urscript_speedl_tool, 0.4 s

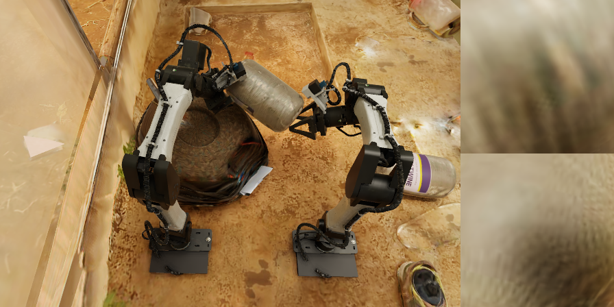R 183 710 496, -90 42 15, 33 41 85, 78. L -19 672 574, 56 73 40, 37 21 -90, 69. Camera 957, -2 88 48, 100 2 0

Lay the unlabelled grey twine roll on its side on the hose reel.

speedl(in_tool([0.067, 0.009, 0.117, 0.32, -0.03, -0.13]), a=5) # right
rq_move(44) # right
speedl(in_tool([-0.074, -0.044, -0.090, 0.25, -0.03, -0.22]), a=5) # left
rq_move(70) # left
